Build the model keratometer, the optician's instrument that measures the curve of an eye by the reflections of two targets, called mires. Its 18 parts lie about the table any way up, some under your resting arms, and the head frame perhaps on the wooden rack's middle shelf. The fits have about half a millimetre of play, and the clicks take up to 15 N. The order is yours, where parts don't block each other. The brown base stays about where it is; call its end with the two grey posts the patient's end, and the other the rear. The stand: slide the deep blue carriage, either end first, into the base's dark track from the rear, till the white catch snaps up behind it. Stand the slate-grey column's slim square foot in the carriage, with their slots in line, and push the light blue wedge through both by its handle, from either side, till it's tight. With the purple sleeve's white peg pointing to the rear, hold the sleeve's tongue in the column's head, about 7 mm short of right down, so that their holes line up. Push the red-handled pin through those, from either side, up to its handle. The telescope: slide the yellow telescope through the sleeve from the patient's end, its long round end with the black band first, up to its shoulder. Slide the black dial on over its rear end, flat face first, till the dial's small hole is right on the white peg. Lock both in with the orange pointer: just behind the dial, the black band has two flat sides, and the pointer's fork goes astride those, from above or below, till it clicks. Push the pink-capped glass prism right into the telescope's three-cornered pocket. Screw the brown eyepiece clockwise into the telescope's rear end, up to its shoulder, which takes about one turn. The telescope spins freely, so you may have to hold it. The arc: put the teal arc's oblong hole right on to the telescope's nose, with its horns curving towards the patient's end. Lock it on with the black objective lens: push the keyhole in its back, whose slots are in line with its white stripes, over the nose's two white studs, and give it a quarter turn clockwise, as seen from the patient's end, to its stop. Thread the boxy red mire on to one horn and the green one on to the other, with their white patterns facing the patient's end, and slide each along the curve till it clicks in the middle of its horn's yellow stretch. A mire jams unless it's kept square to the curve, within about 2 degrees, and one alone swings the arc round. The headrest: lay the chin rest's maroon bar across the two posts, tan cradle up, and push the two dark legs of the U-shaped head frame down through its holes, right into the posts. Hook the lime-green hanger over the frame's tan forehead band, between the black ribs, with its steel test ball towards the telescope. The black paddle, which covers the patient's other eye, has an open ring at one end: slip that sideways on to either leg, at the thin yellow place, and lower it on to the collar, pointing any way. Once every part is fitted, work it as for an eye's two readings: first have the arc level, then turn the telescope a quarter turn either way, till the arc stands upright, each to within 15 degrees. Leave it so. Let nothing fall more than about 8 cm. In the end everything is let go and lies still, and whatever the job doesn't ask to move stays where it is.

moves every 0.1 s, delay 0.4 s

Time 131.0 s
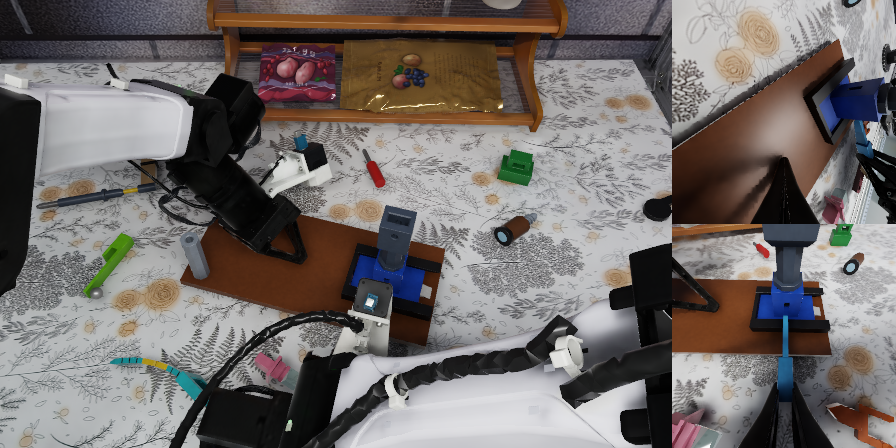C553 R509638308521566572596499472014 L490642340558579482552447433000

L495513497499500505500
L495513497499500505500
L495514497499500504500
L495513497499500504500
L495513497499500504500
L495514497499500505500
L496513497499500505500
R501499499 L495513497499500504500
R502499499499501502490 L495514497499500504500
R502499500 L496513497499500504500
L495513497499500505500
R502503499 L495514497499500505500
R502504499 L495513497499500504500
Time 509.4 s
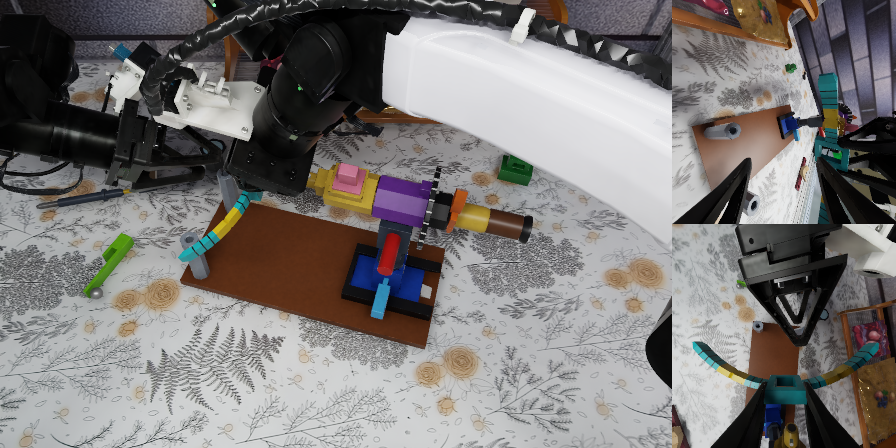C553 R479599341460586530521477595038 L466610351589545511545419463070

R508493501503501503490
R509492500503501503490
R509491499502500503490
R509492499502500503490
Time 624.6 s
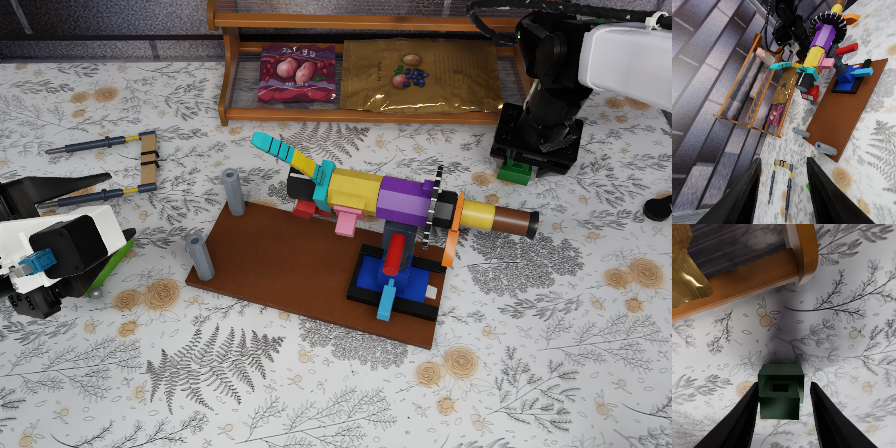C553 R567641379507597524594502467053 L453590321562531573530576442049

R501495503502500499460
R501495503502500499460
R501496502501500499460
R500496502
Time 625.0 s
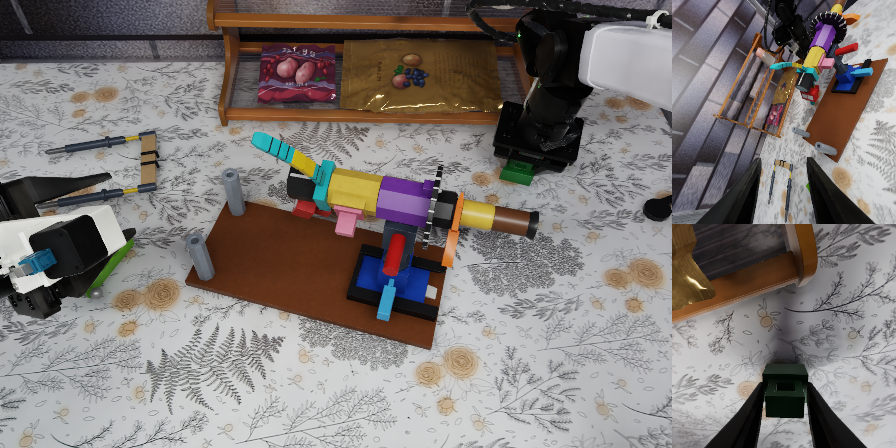C553 R567641379507597524594502467043 L453590321562531573530576442049

R500497502
hold
hold
hold
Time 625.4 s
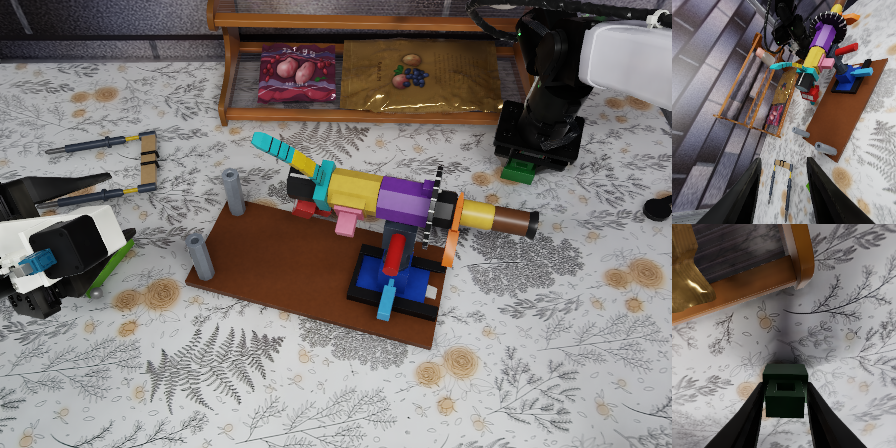C553 R567640380508597525594501467043 L453590321562531573530576442049

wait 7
R500499500501500500514
R500499500501500500510
R500500500500500500509
hold
hold
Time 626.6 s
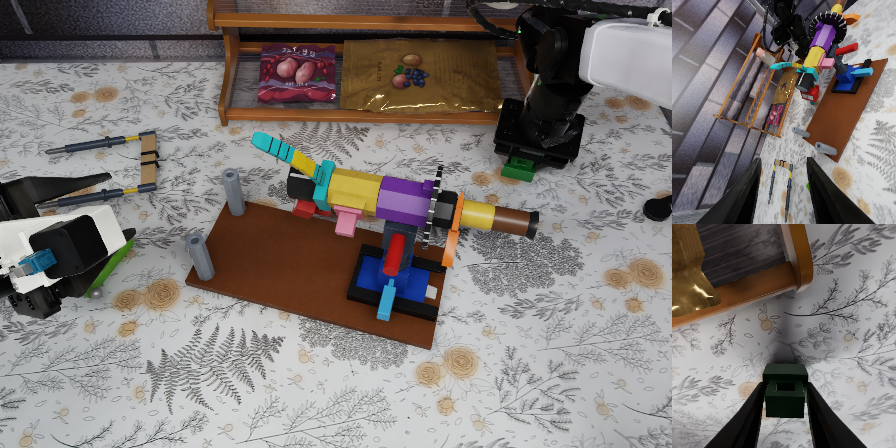C553 R567640380508596525594501467043 L453590321562531573530576442049

hold
hold
hold
R500496500
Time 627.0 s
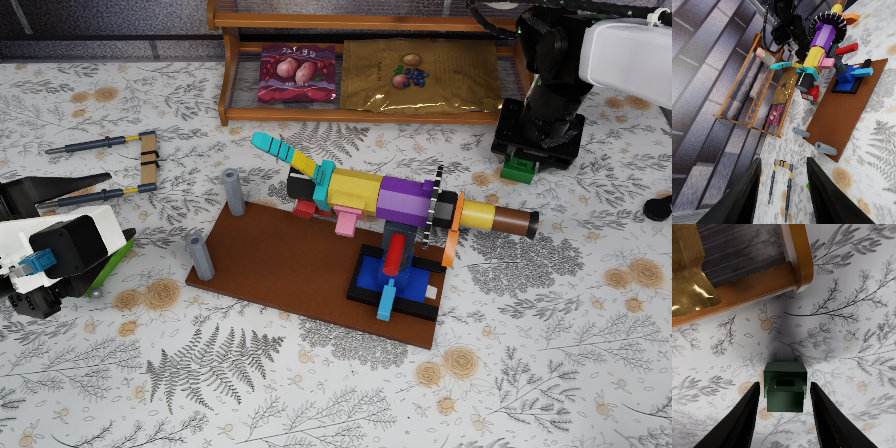C553 R567640380508596525594501467053 L453590321562531573530576442049

R500492499
R500492500
R500492500
R500493501
R500494500
R500494500500500500460
R500494500500500500460
R500495500501500500466
R500496500501500500472
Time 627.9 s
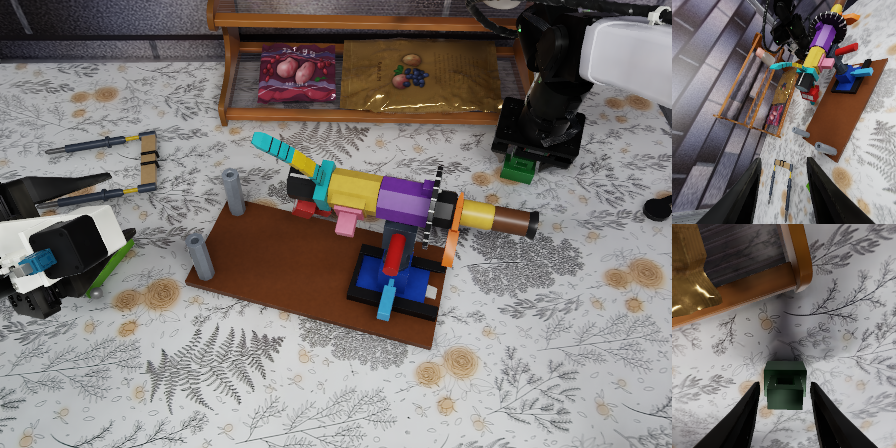C553 R567639380508597525594501467053 L453590321562531573530576442049

R500497500501500500472
R500497500501500500472
hold
hold
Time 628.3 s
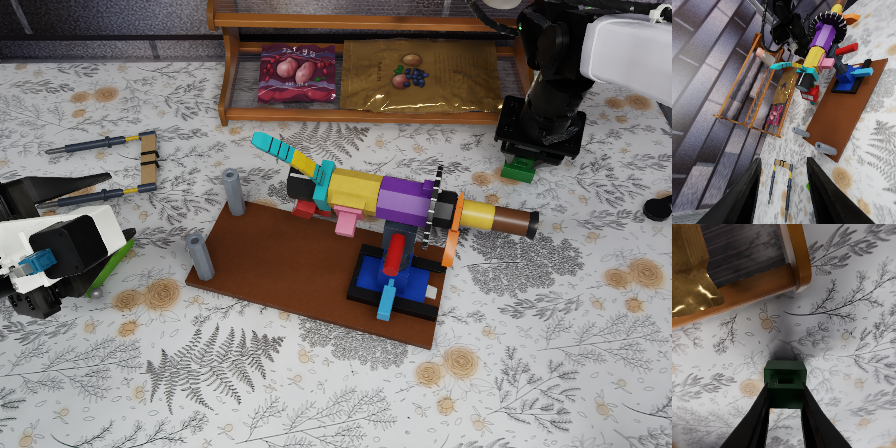C553 R567639380508597525594501467030 L453590321562531573530576442049

hold
R500502499
R500502499
R500503499
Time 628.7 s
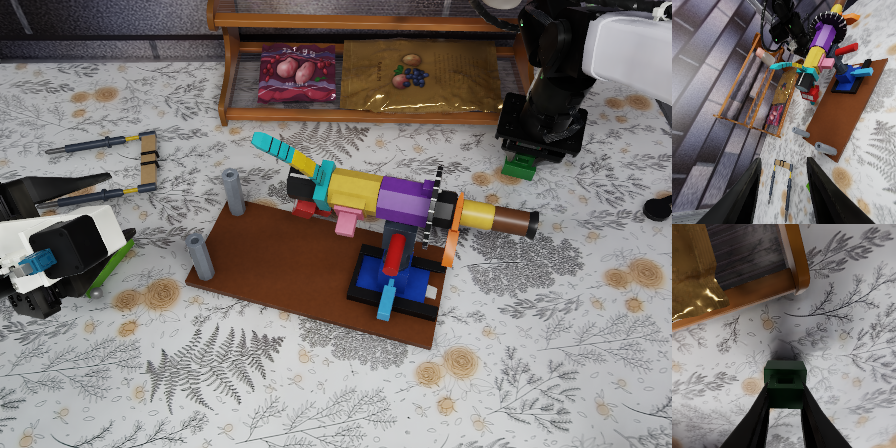C553 R567637380508596526594501467030 L453590321562531573530576442049

R500502500
hold
hold
hold
R500490501 L503496493498505500500
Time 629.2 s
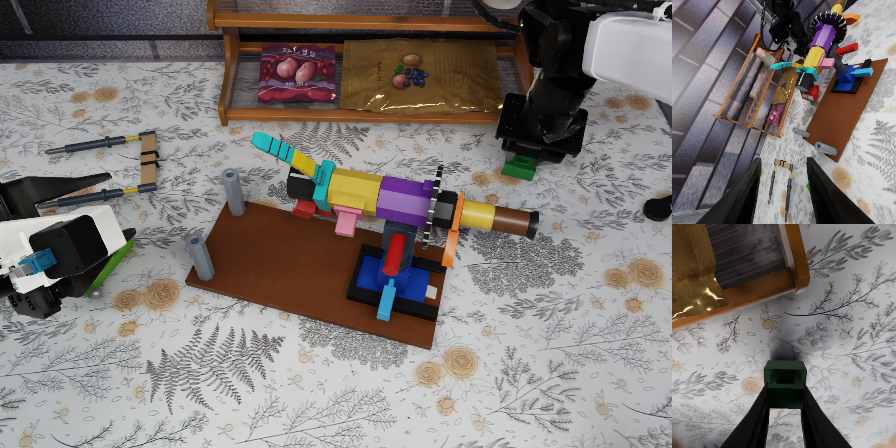C553 R567637380508596526594501467030 L453590321562531573530576442049

R500480500 L506492486497510499500
R498465500500499500490 L509486479496515497500
R496452501501498501490 L512485474495519496500
R496458501 L512492476494516496500
R488462498501494501490 L512494476494516495500
R479469495500490501490 L511494476494515495500
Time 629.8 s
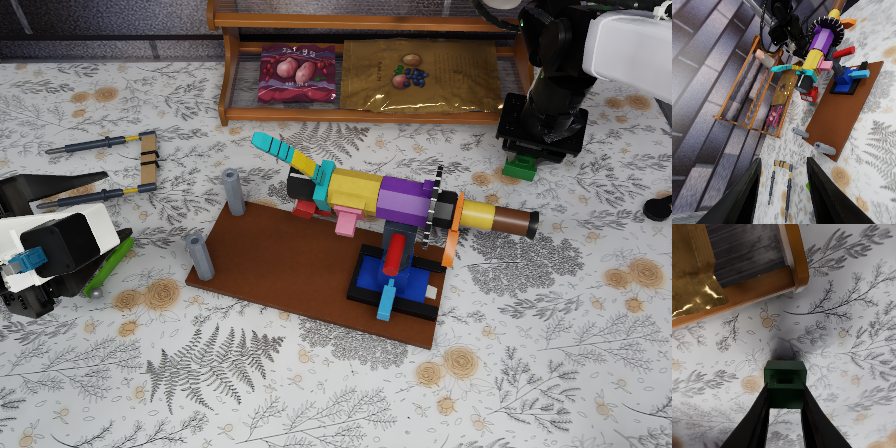C553 R567636380508597525594501467030 L453588320564531571529575441049

R471469495500486501490 L510490476495515494500
R477475496500489501490 L509492480496512495500
R476472497502488501490 L508497485497509496500
R474471496503486501490 L506501489497506498500
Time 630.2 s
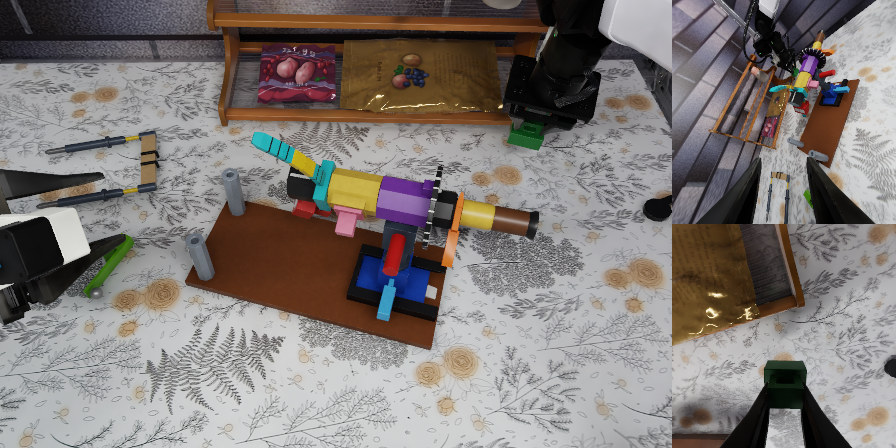C553 R565623382507595529595502469030 L455584315573531561524572435049

R469467497504484501490 L504501493498504499500
R464463497506482501490 L503501494498503499500
R461461496506481501490 L503500495499503499500
R463464494506482500490 L503500496
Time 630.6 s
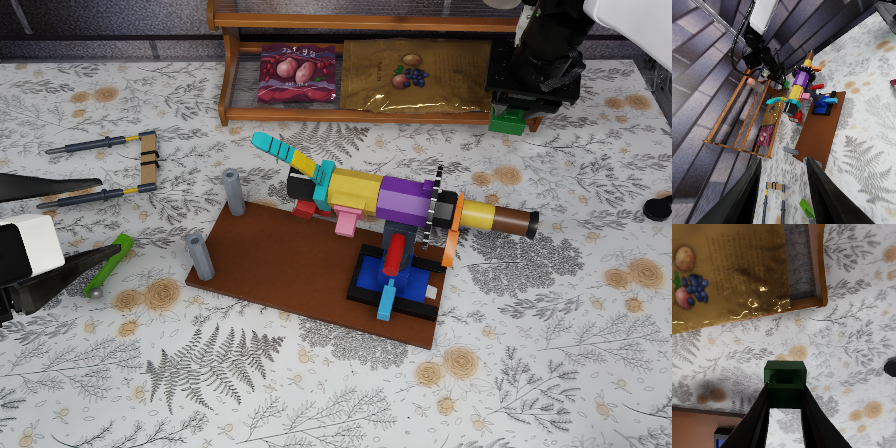C553 R558617381504595531598502479030 L456581312578529555521570432049

R466465493506482500490 L502500498
R467467491506482499490
R468467491506482499490
R467466490507482499490
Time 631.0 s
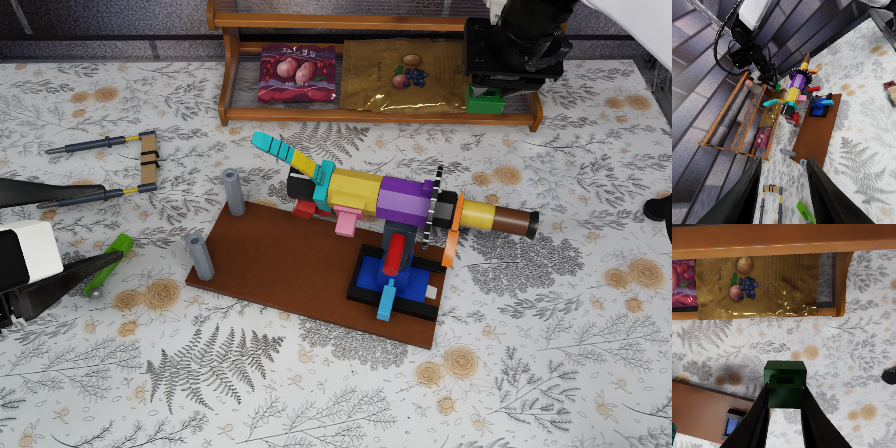C553 R546606381499593538600503497030 L457581310580529552520569431049

R466466489508482499490
R469468488508483499490
R468467488508483499490
R468467487509482499490
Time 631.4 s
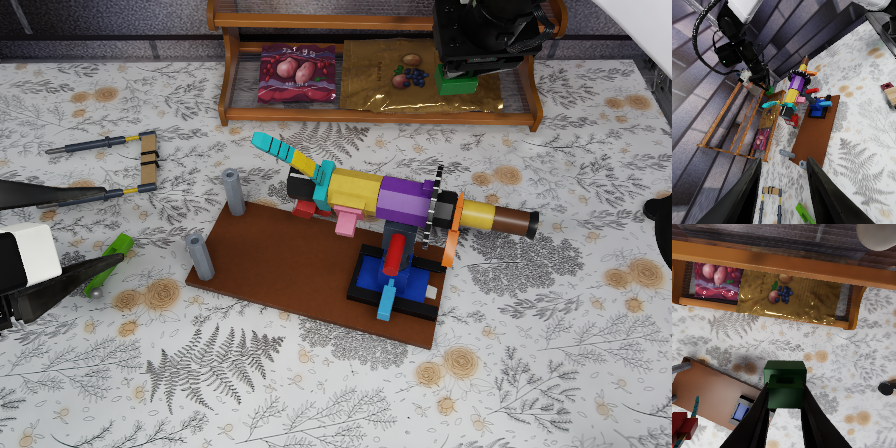C553 R536597378494590543599501514030 L457581310581529551520569430049

R470469488509483499490
R470470485509483498490
R468468486510483498490
R471470487510484498490
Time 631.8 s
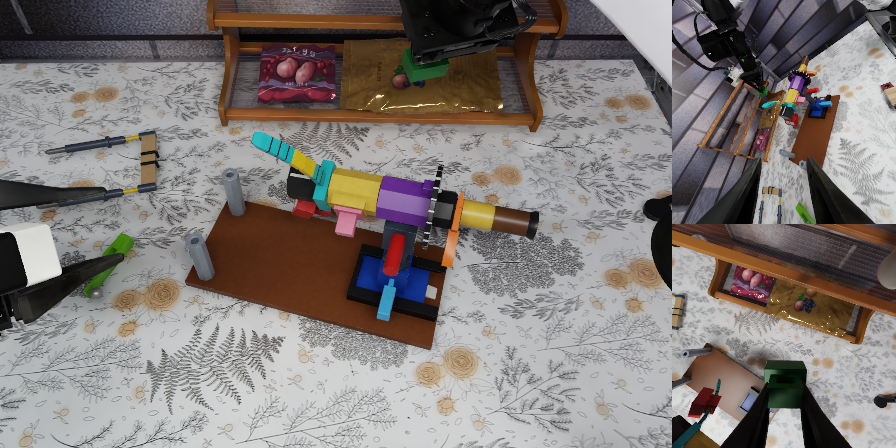C553 R525589374487587548595498530030 L457581310581529551520569430049

R470470485510483498490
R471471483510483498490
R474473486510485498490
R472474483510484499490
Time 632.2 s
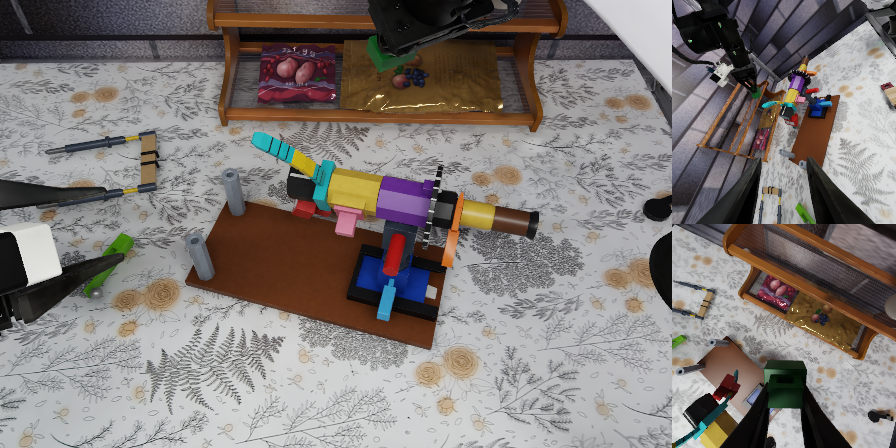C553 R515581369480583552589493546030 L457581310581529551520569430049

R470473482511483499490
R475477487510486499490
R473478486511485500490
R470478486511484500490
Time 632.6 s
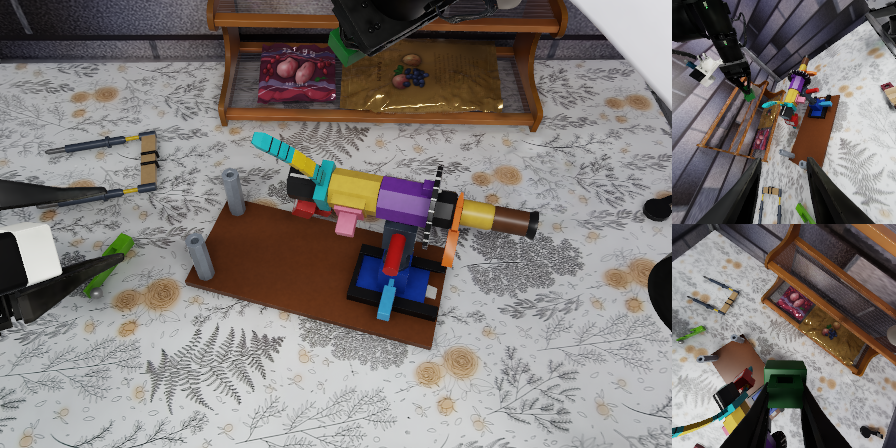C553 R506576364474580554581488558030 L457581310581529551520569430049

R469480484511484500490
R469483484511484500490
R477487491509488500490
R482490494507490500490
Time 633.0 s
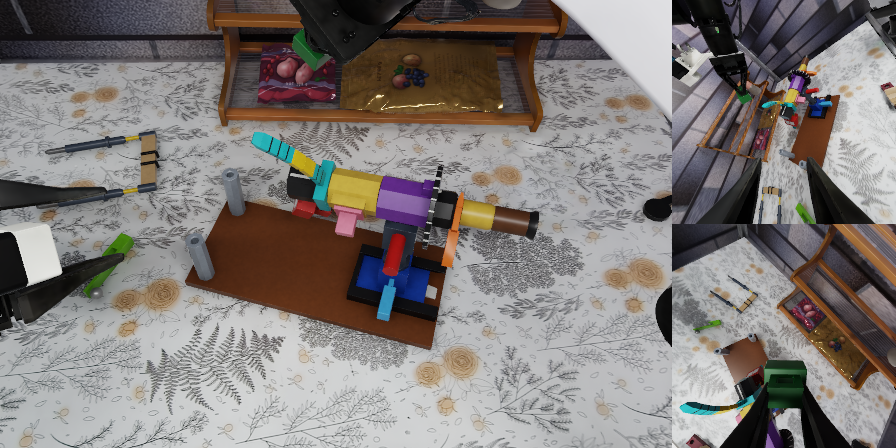C553 R497571356467577555569481570030 L457581310581529551520569430049

R483492496506492501490
R484493496506492501490
R486493497505493501490
R486494497505494501490
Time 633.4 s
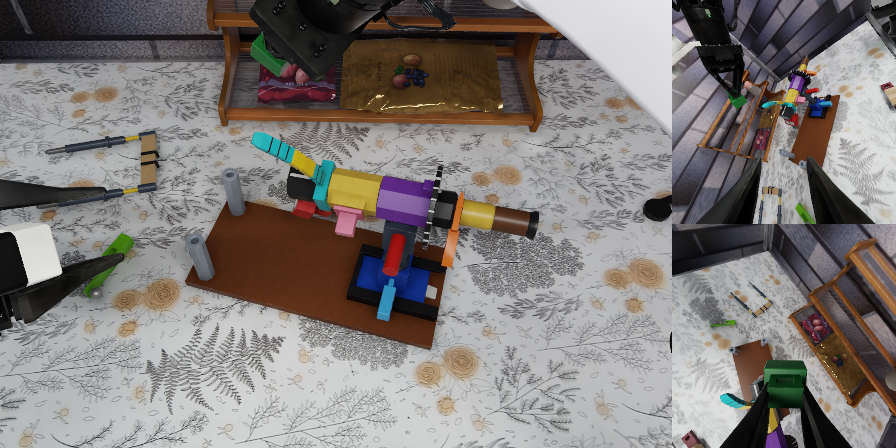C553 R489567350459573554558474578030 L457581310581529551520569430049

R488494498505495502490
R488494498504495502490
R488495498504495502490
R488493498504495502490
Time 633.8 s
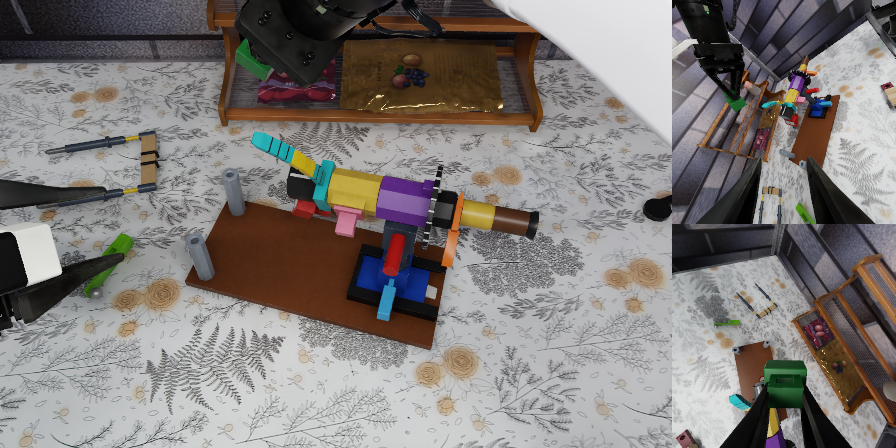C553 R486567348457573554553471580030 L457581310581529551520569430049

R489494499504495502490
R491494500503496502490
R493495502503497503490
R494494502502498503490
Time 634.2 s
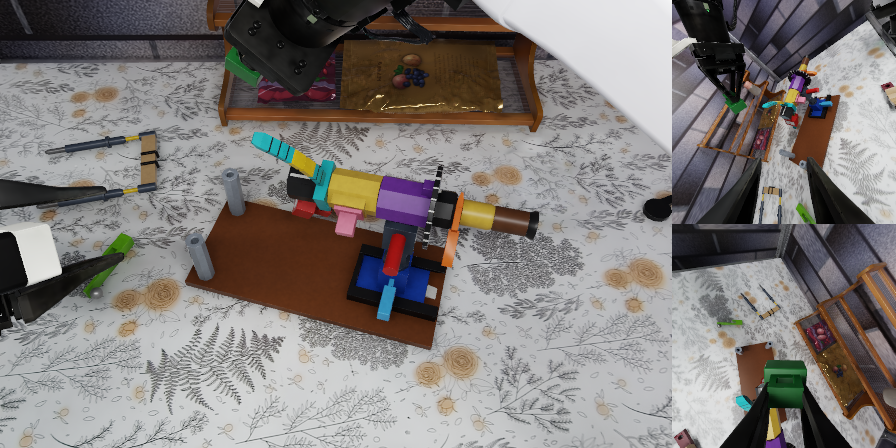C553 R484567346456572554549469582030 L457581310581529551520569430049

R494495502502498503490
R494494502502498503490
R495494502502498503490
R496496502
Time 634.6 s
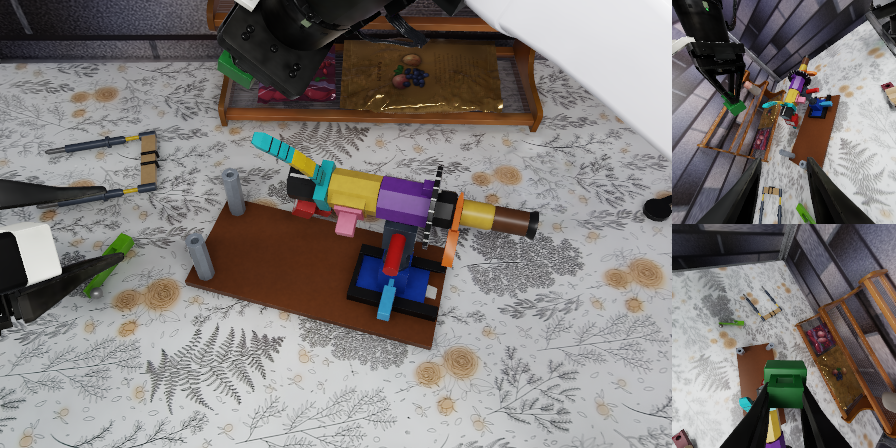C553 R483567345455571554547468582030 L457581310581529551520569430049

R497497501
hold
hold
R495501495501497499490
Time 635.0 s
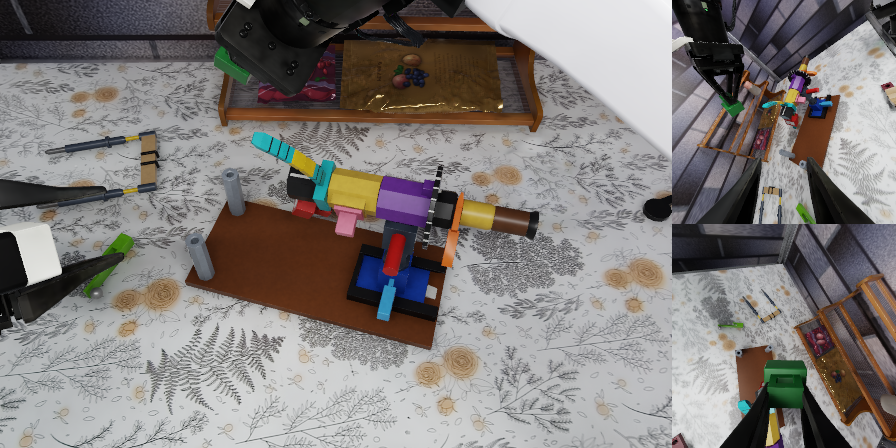C553 R482566346453570554547467582030 L457581310581529551520569430049

R489503491502495499490
R486505487502493498490
R484508485502492498490
R486509486502492498490
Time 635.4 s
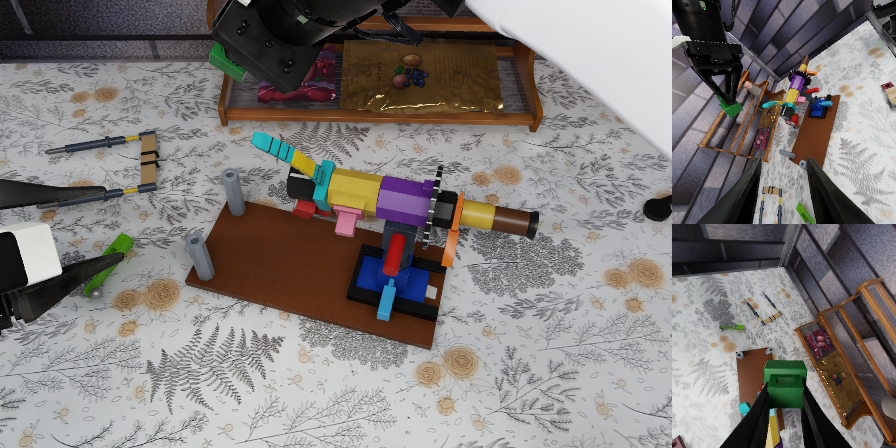C553 R481566346452569554546467582030 L457581310581529552520569430049

R488509488503492498490
R489509489503493498490
R489509489503493498490
R490510490502493499490
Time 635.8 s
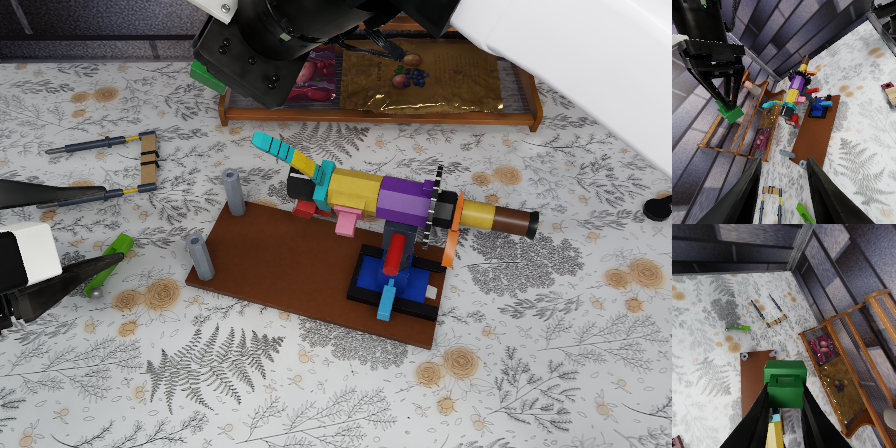C553 R477567342449569552540465585030 L457581310581529552520569430049

R491511490501494498490
R494511492501495499490
R495511493501496499490
R497511494500496499490
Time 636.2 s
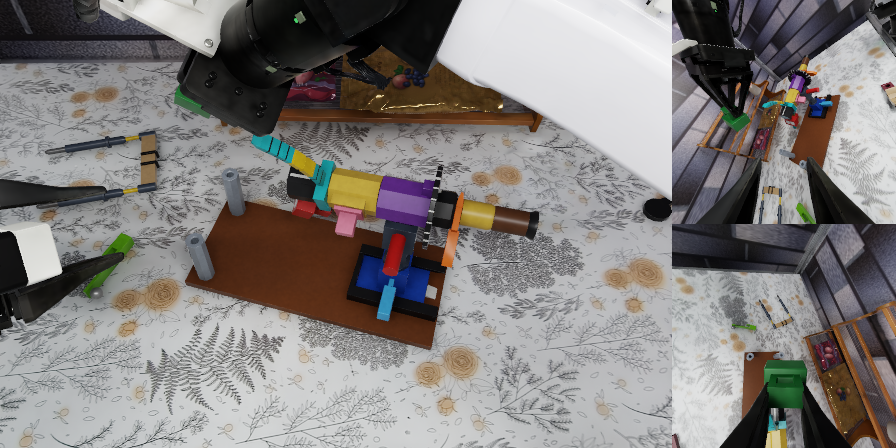C553 R473570338447569550532463587030 L457581310581529552520569430049

R498510495500497499490
R499508496
R501508496
R503506496
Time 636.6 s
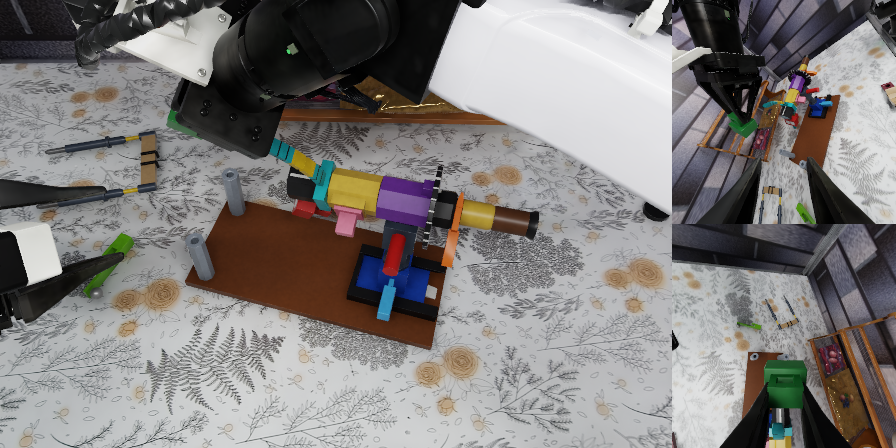C553 R472574336445569547527462588030 L457581310581529552520569430049

R505505497
R506504497
R507503498
R507504498
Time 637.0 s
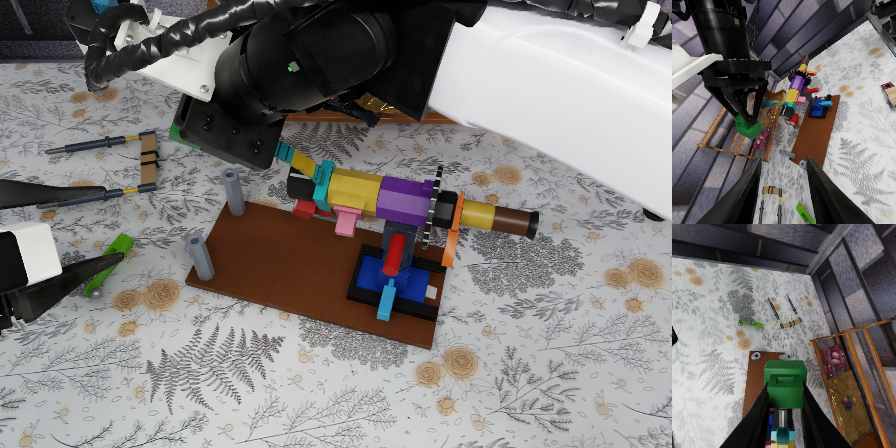C553 R472576335445570546526461589030 L457581310581529552520569430049

R507505498
R507505500
R507505501
R507505501
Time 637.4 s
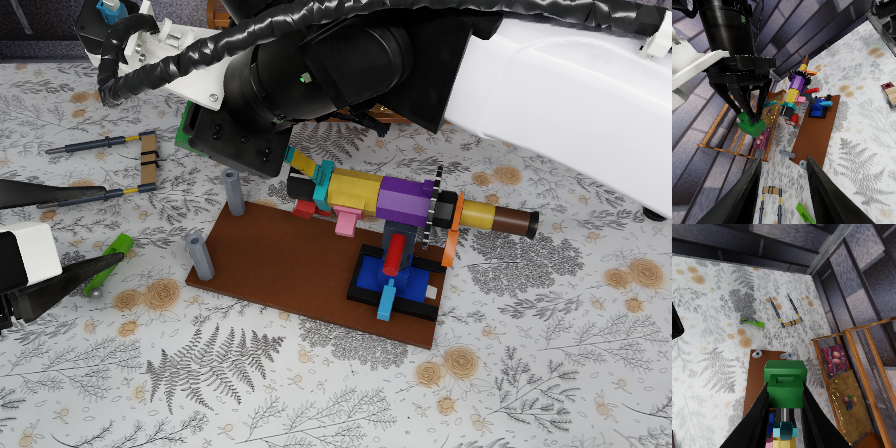C553 R473577334444569546525461589030 L457581310581529552520569430049

R507505501
R507505501
R507505501
R508506501
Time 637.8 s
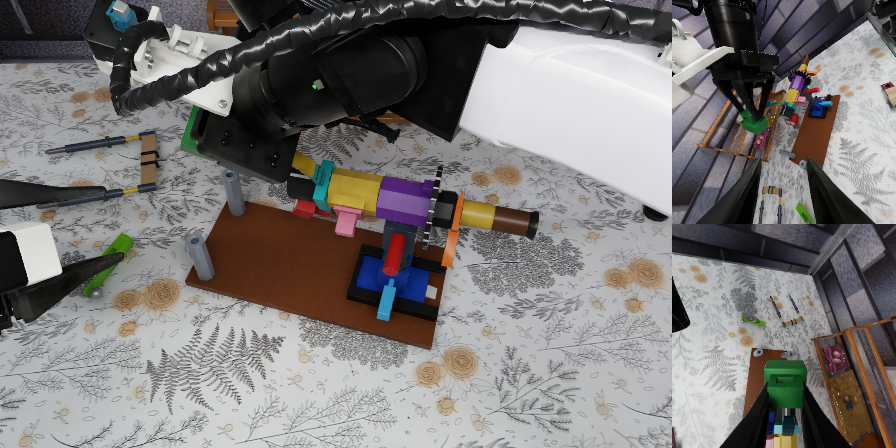C553 R474577333444569546524461589030 L457581310581529552520569430049

R508506501
R506505502
R504504502
R503504502
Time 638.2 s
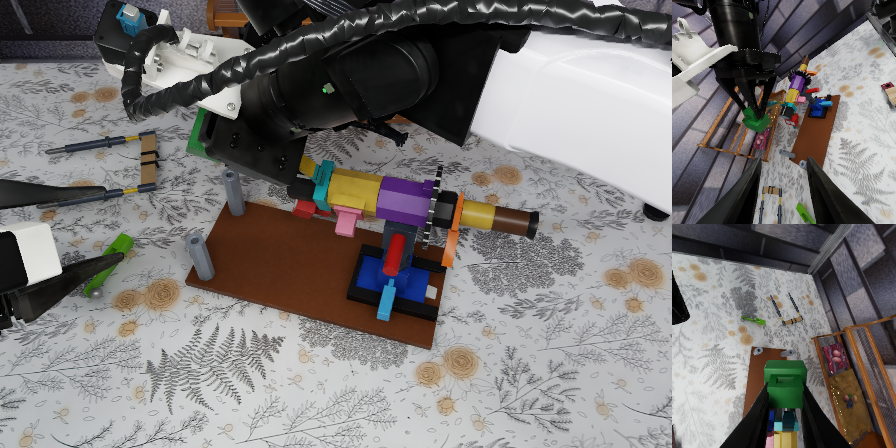C553 R475578333444569546524461589030 L457581310581529552520569430049

R503504501
R503504501
R503504501
R503503501
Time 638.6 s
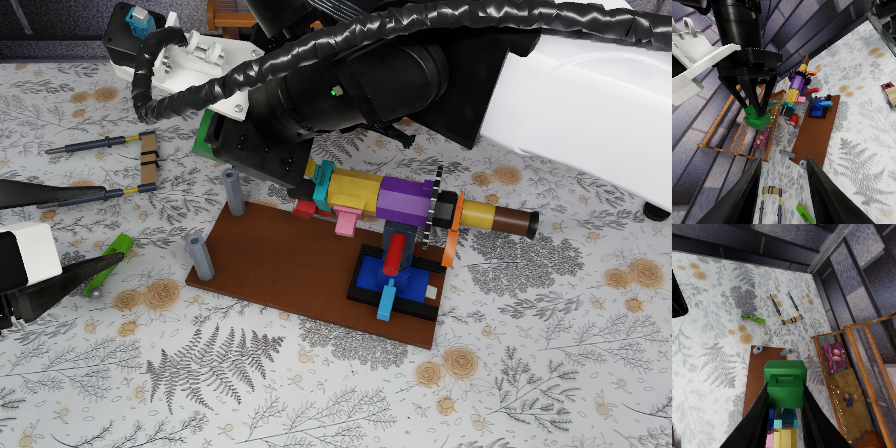C553 R476578333444569546525461589030 L457581310581529552520569430049

R502502500
hold
hold
hold
hold
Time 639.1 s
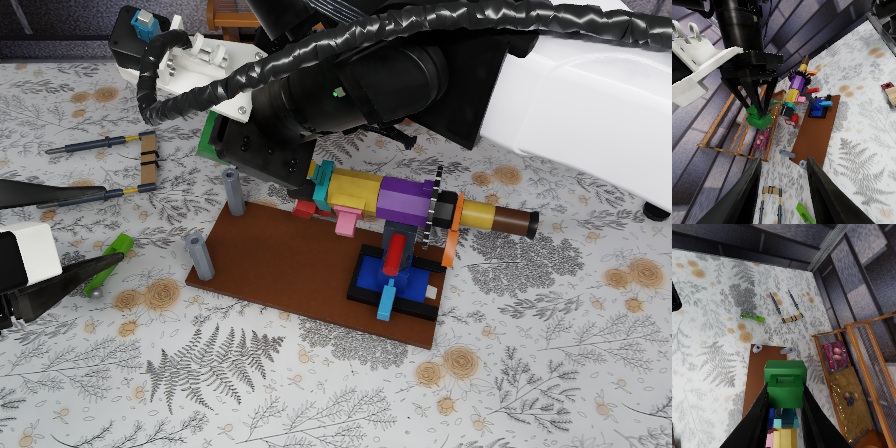C553 R477579333444569546525461589030 L457581310581529552520569430049

hold
hold
hold
R501503501500499499490
R502505503500498499490
R502505503
R501503502
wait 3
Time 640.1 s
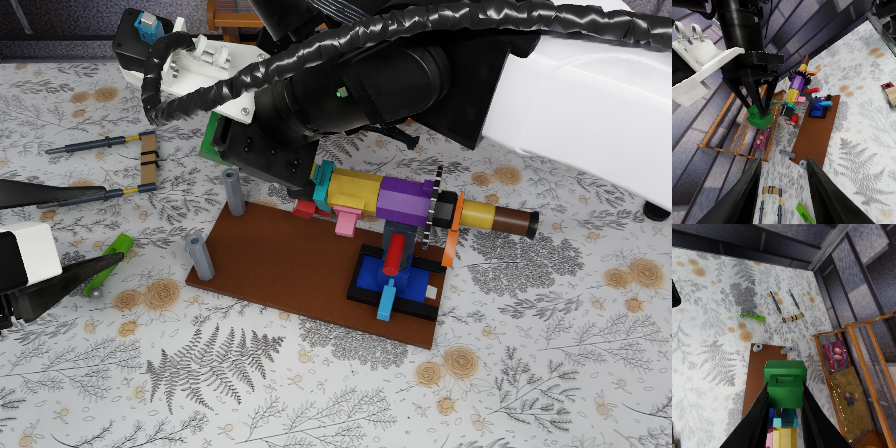C553 R478580334444570545524461589030 L457581310581529552520569430049

hold
hold
hold
hold
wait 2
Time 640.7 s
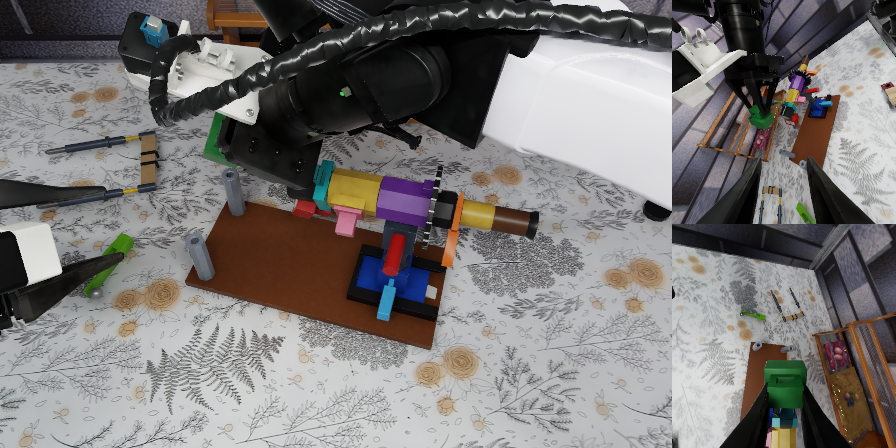C553 R478580334444570545523461589030 L457581310581529552520569430049

hold
R503501500501498503490
R506501500502497506490
R506500500502498506490
R502495502502499505490
R498493503502499504490
R498497503
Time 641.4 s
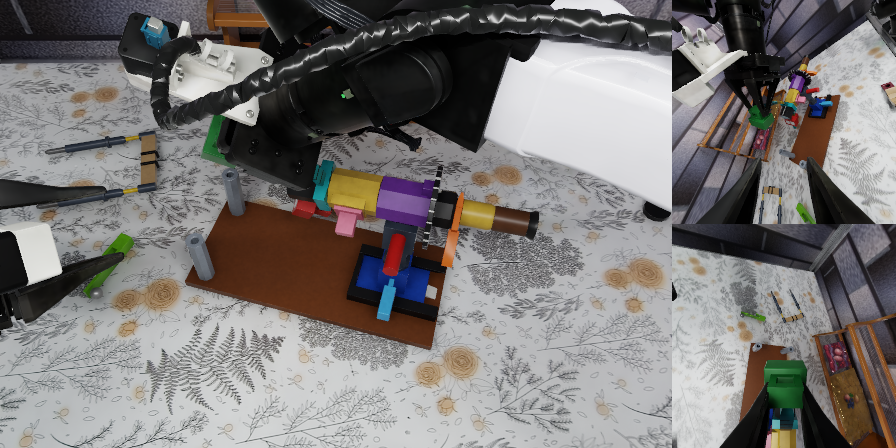C553 R478581334443569544523461589030 L457581310581529552520569430049

R500500502
R501501502
hold
hold
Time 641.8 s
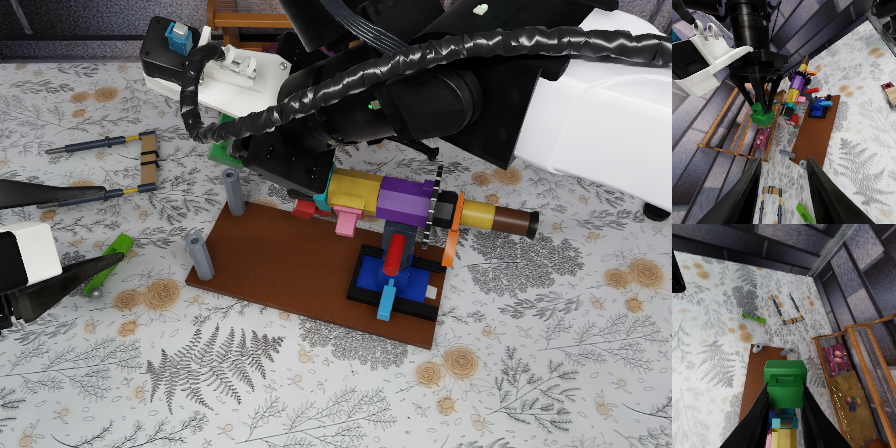C553 R479580333439566544523461589030 L457581310581529552520569430049

R500499500500500501490
R500499500501499502490
hold
R501499500
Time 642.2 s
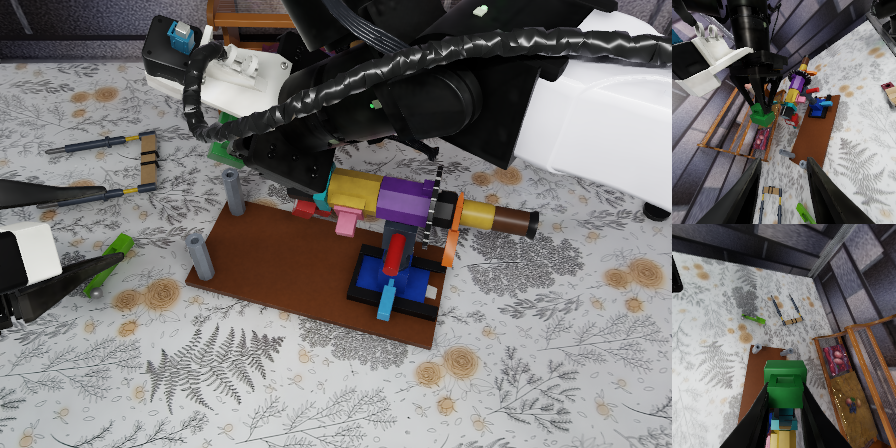C553 R480581334439566544523461589030 L457581310581529552520569430049

R500497501501499502490
R500498500501499503490
R501499500501499503490
R502500499501498503490
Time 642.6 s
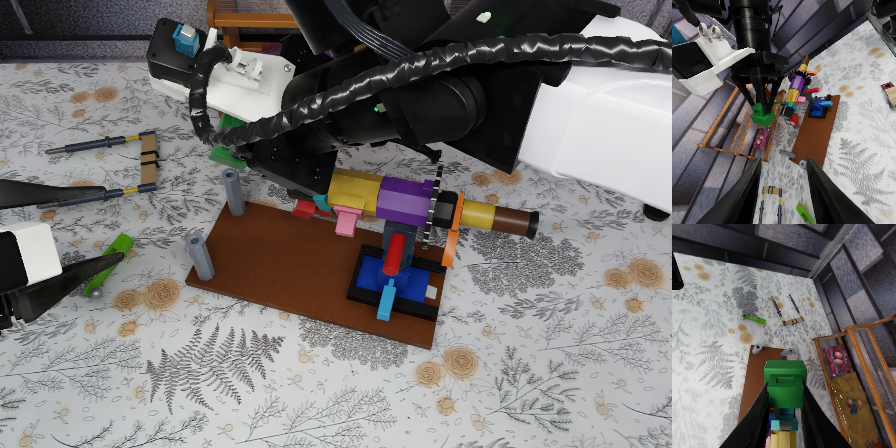C553 R480581334438565544523461589030 L457581310581529552520569430049

R504501500501499503490
R505503500
R504503500
hold
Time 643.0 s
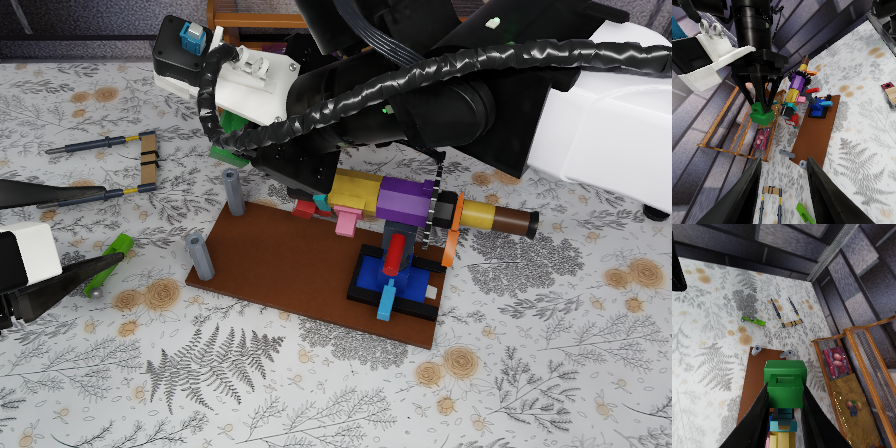C553 R480580334436563544523461589030 L457581310581529552520569430049

hold
hold
hold
hold
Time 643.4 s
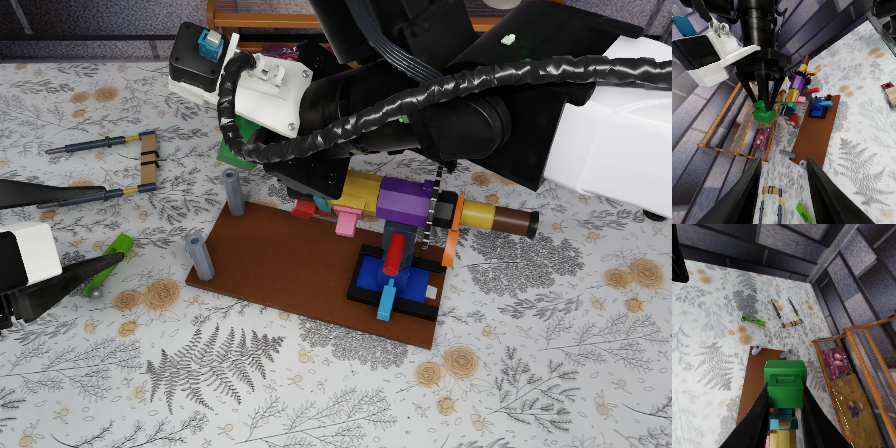C553 R482581334435562544523461589030 L457581310581529552520569430049

hold
hold
hold
hold
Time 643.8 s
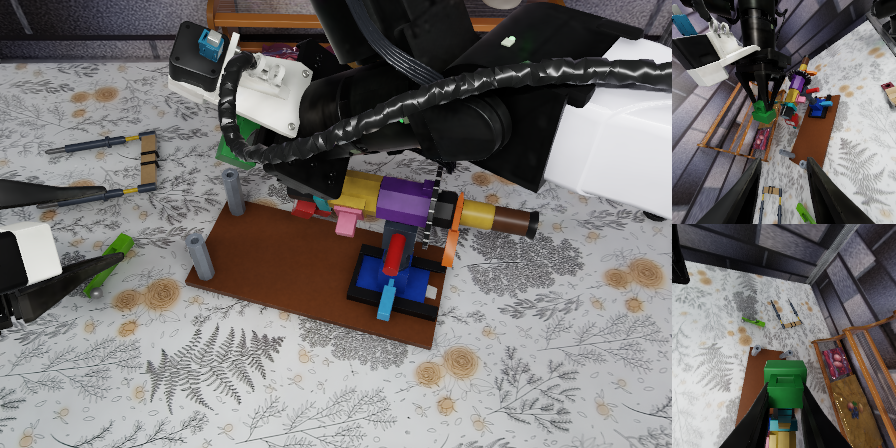C553 R482581334434561544524461589030 L457581310581529552520569430049

R500500500501497504509
R501501501502495508500
R503502501503495509500
R502500501503495510500
R501499500504495509500
R502501501503495509500
R502504501502497506500
R503507501500498503500
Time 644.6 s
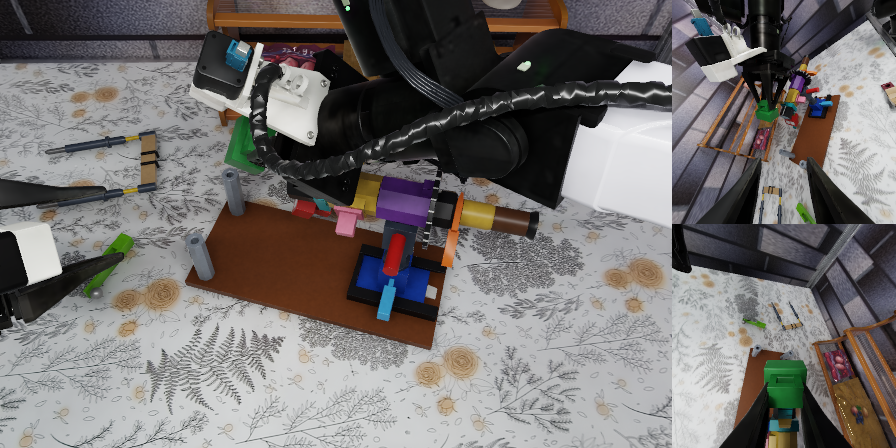C553 R484583334430557543523461589030 L457581310581529552520569430049

R504510501
R506512502
R507514502
R506514502498501498500
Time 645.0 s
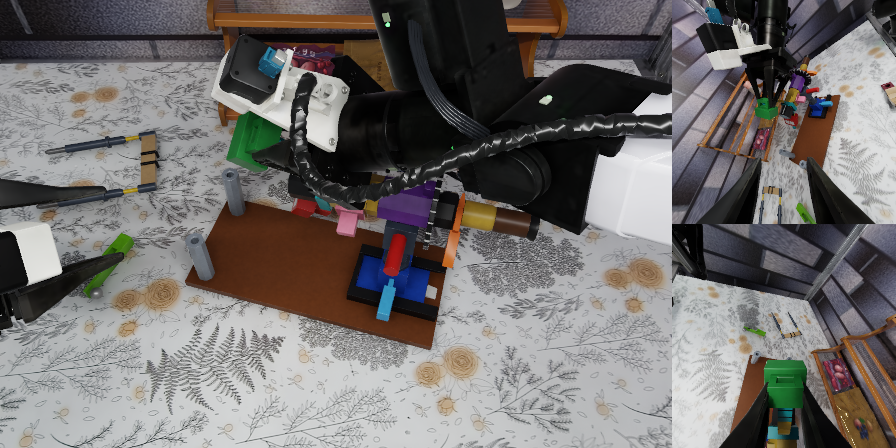C553 R484582334423548541523460589030 L457581310581529552520569430049

R505515502497502497500
R505515502497502497500
R505515502497502496500
R505514502496502496500
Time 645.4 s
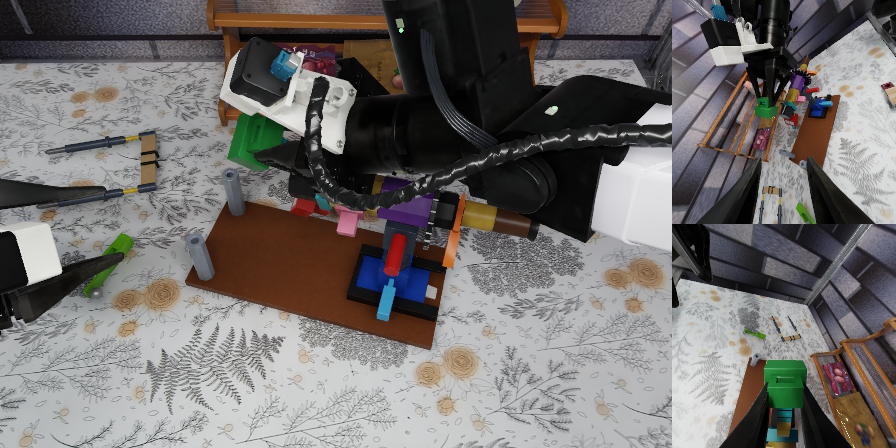C553 R485582334420545541523460589030 L457581310581529552520569430049

R505515502496503496500
R505514502496503496500
R504513501497502496500
R502510501497501497500
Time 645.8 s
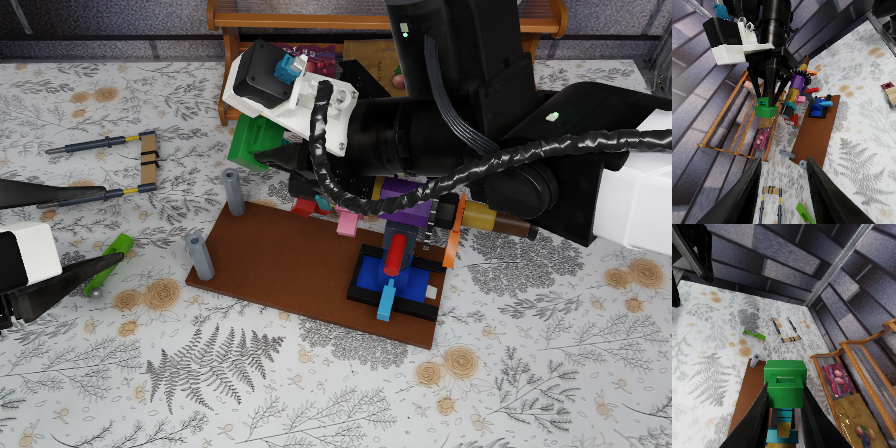C553 R485582334420544540523459589030 L457581310581529552520569430049

R501506501
R500505501
R499503501
R498502501
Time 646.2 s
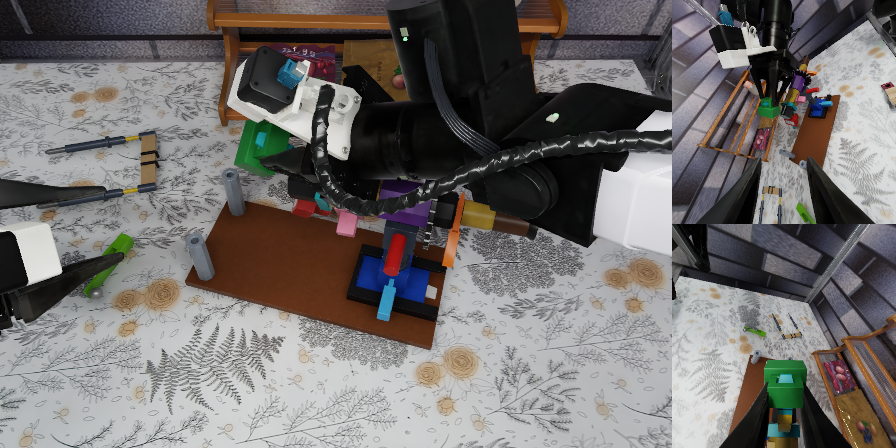C553 R486584334421546541523461589030 L457581310581529552520569430049

R498502501
R498501500
hold
hold
